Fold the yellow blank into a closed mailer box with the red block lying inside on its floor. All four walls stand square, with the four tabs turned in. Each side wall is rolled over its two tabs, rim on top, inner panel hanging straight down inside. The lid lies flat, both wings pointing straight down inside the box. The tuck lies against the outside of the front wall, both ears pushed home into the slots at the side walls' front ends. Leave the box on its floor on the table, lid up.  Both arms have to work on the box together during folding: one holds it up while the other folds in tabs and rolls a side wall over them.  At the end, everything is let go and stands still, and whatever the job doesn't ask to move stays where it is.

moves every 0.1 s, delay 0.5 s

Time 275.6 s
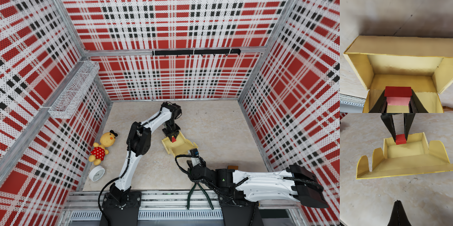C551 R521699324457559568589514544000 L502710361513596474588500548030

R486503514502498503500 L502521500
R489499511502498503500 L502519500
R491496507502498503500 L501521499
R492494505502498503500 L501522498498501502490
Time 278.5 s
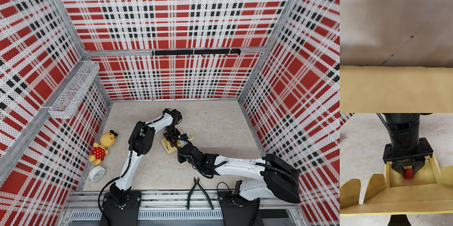C551 R508691342452559566587520545000 L503722362514596476589499546030

R502505499495498496500 L500505498
R503505497496499497500 L500505498
R504505496497499497500 L500505498
R503505496498499497500 L500505498
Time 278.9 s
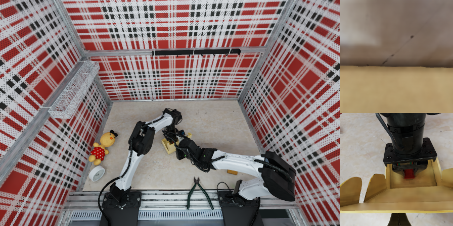C551 R507692343454565560587518546000 L503722362514596476589499546030

R503504497 L500505498
R503504498 L500505498
R502503498 L500505498
R501502499 L500505498
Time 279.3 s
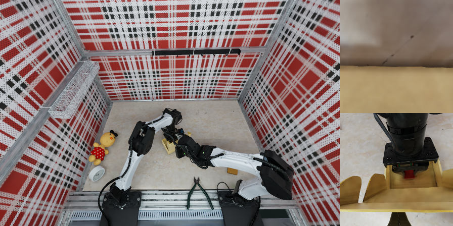C551 R507692344455568558587518546000 L503722362514596476589499546030

L500505498
L500505498
L500505498
L500504498499500501519
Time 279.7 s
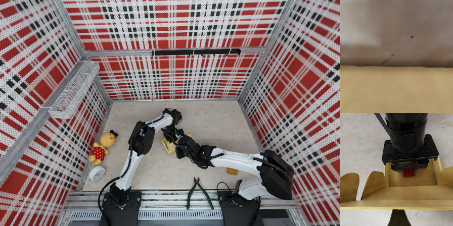C551 R508693343456569557587517546000 L503722362514596476589499546030

L500504498499500501519
L500505498499500501517
L501505500
L502504500
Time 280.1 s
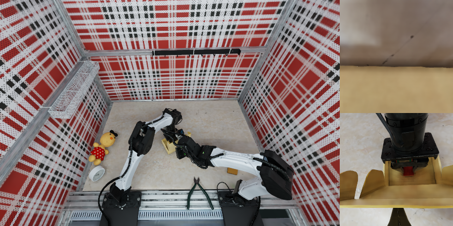C551 R508694343456570557587517547000 L503722362514596476589499546030

L502504500
L502504500
L502504500
L501486501
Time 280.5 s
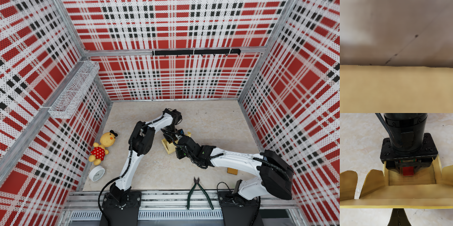C551 R508694343456570557587517547000 L503722362513596475589500546047

L500468503
L500451505
L497435505
L494445500
L490464494497499501500
L480482493499499495460
L476485500504499487460
L475479509510498479473
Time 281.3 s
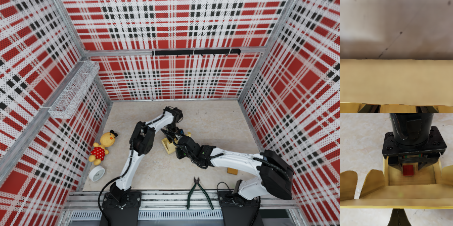C551 R508694343456570557587517547000 L505714365514596478589497545047

L482465526518497471495
L489460533523498467500
L493464531523500467500
L494470528522501468500
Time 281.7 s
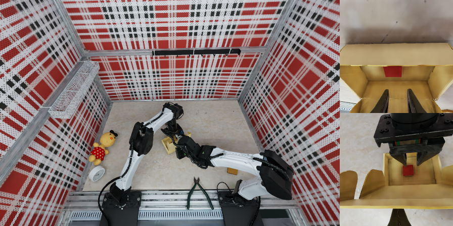C551 R508694343456570557587517547000 L501713361513595472590501543005

L494473528522501468500
L494473529522501468500
L493472530523501468500
L491475531524501469500
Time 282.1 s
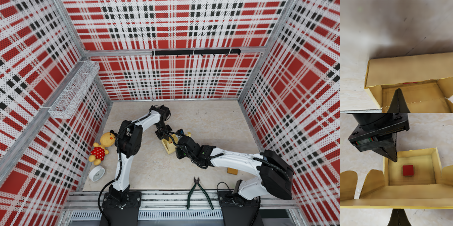C551 R508694343456570557587517547000 L492712364535592484585475546000

L489477530524500470500
L495485524520501478500
L501492519517501485500
L502492514513501493500
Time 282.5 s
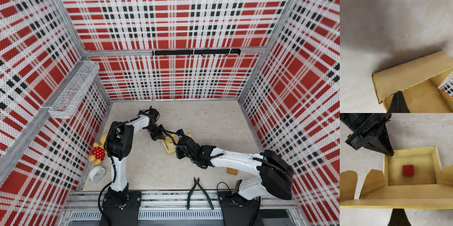C551 R508694343456570557587517547000 L488713368559580494574449543000

L504499509508501495500
L502504506505500497500
L502508504503500497500
L501505501
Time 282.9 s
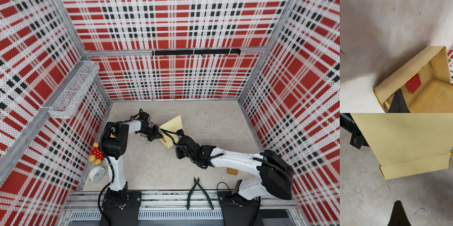C551 R508694343456570557587517547000 L484715373575566506560428536000

L503498499
L505488501505500498500
L506485500505500498500
L505485498504499498500
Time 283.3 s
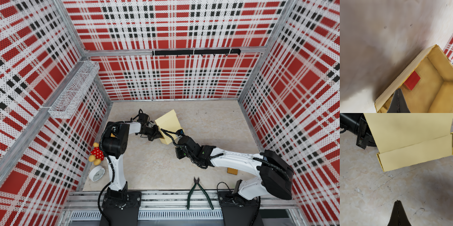C551 R508694343456570557587517547000 L485718374577563509558425532000

L505486495
L504486494
L503486496
L501486498
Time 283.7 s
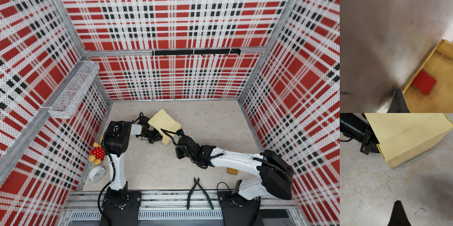C551 R508694343456570557587517547000 L486722372578562507558425531000

L500486500
L500486500
L499486501
L499486500
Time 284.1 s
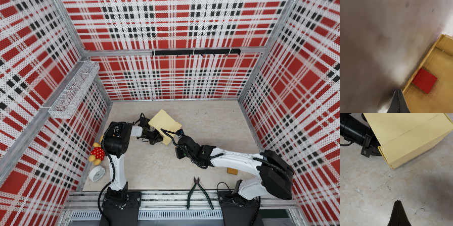C551 R508694343456570557587517547000 L487722370578561508557423530000

L499486501
L500487503
L501488506
L501492505
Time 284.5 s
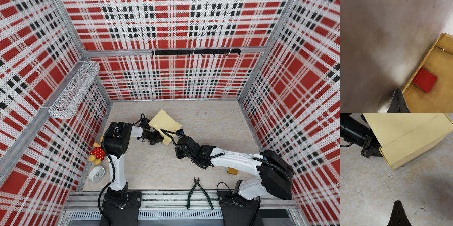C551 R508694343456570557587517547000 L487722370578562509557424530000

L501495505
L501496504
L501496504
L501496504
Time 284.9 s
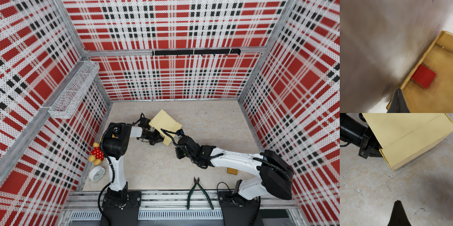C551 R508694343456570557587517547000 L487720369578563509557424532000

L501496504
L501496504
L501497503
L500498502
L500498501
hold
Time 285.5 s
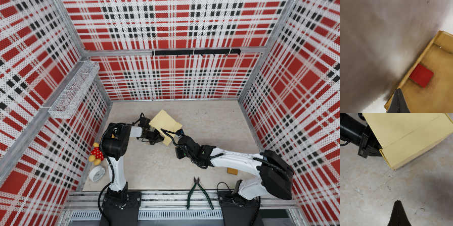C551 R508694343456570557587517547000 L487720369578562509557424531000

hold
hold
hold
hold
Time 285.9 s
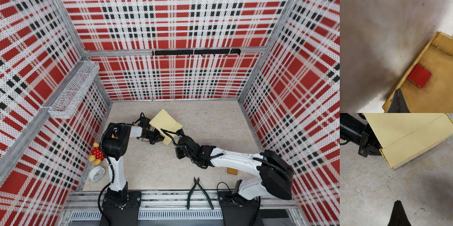C551 R508694343456570557587517547000 L487719370578562509557424531000

R496498508496500498500
R492497517492499496500
R488499523488498494500
R490506520486496492500
R492515513485495491500
R494520510484494490500
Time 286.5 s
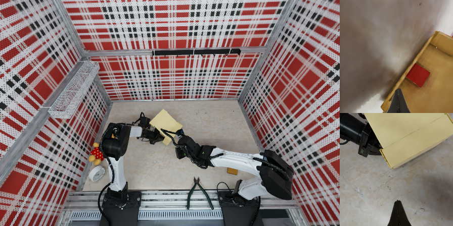C551 R507693344456570557587517546000 L488719370578562510557423530000

R498518501488495492500
R499518500489495493500
R500517499489496493500
R497516504490496494500
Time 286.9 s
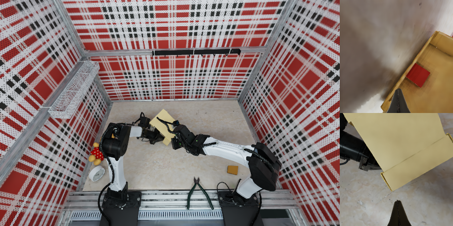C551 R502690355458575551588519544000 L488719370578562510557423530000

R499514501492497495500
R502515496492497495500
R501513495493497496500
R500513498493498496500
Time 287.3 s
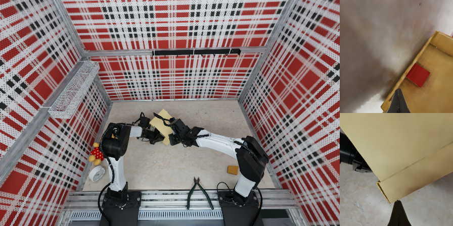C551 R499694359461582543587518545000 L488719370578562510557423530000

R501514499493498496500
R501514498493498496500
R501513498493498496500
R503514495494498495500
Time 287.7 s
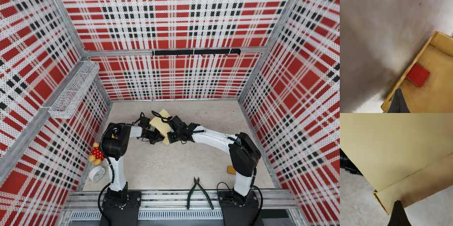C551 R498696361463585538587518545000 L488719370578562510557423530000

R504514494494498496500
R506515493495498496500
R506515492495499496500
R506515492495499496500
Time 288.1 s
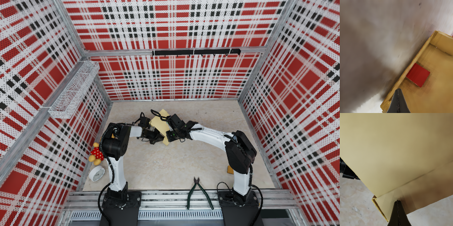C551 R497697363463586536587519545000 L488719370578562510557423530000

R506515493495499496500
R506514493495499496500
R506514493496499495500
R506513493496500495500
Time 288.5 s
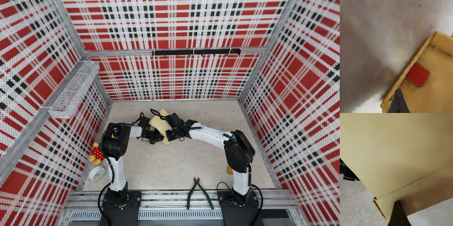C551 R496697364463586535587519546000 L487719370578562510557423530000

R506514493496500496500
R506514493496500496500
R503501499497494497500
R501488505498488498500
R496482517500483499500
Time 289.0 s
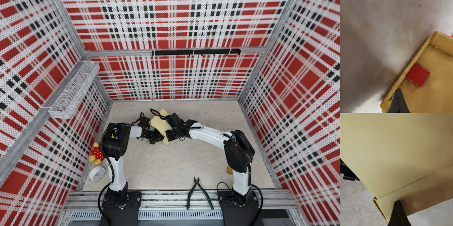C551 R496697364463586534587519546000 L487719370578562510557423530000

R492477527502480501500
R486475534504478503500
R482476534504477505500
R481481533504476505500
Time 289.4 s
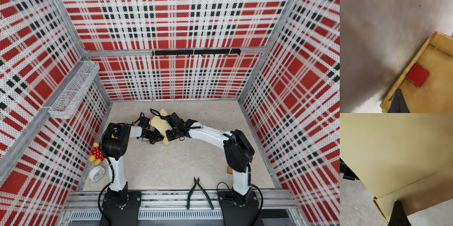C551 R496697364463588531585519550000 L487719370578562510557423530000

R482485532504475505500
R491487515503481504500 L501499499502500504500
R501489498502488504500 L502498499505501507500
R509485482501493503500 L503496498508501512500
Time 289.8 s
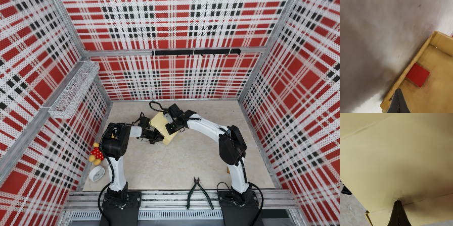C551 R494693377458587526575517563000 L487719370578562510557423530000

R514481478502496503500 L504495497511501515500
R518478476502497503500 L505494497513501517500
R519478477502498504500 L504494497514500518500
R516479479503498505500 L502498498514500519500
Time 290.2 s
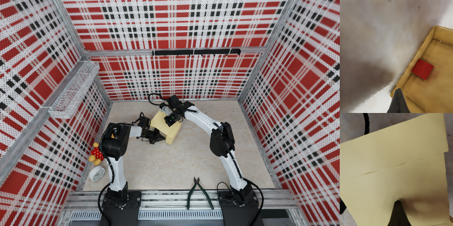C551 R492693387452585520563517576000 L487718370577563511558424530000

R513479483504498506500 L499500498512499518500
R509478486505498507500 L498503499511499516500
R503478492505498507500 L496505499507498512500
R501477495506498507500 L495506499505498510500
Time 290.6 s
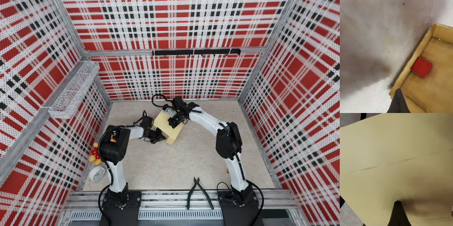C551 R499691380452586519562517577000 L489715369568572517569430520000

R500475497506498507500 L495506499505498509500
R502475495506499507500 L497506498505499509500
R502472496507499507500 L498505497505499509500
R501471497507499507500 L497505498504499508500
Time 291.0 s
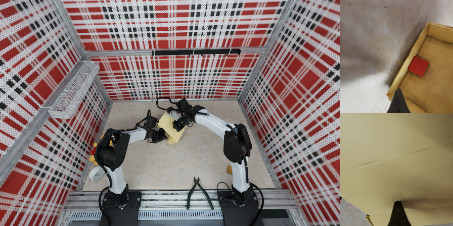C551 R504692375453586517562519577000 L491713369558578525578438512000

R500471498507499507500 L496506498504498508500
R500473498507499507500 L496506498504498508500
R500474498507499507500 L496507498503498506500
R498474500507499507500 L496506499502499505500
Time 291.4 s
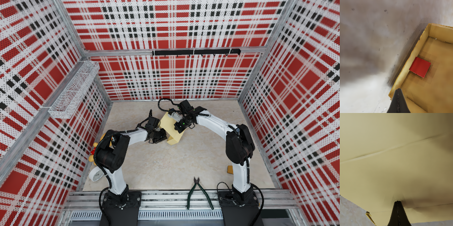C551 R506693373452586517561519577000 L491713368553580529582443509000

R496473502507499507500 L495506500501498504500
R495473502507499507500 L495506499501499503500
R495473502507499507500 L496506499500499503500
R495474501506499507500 L497505499
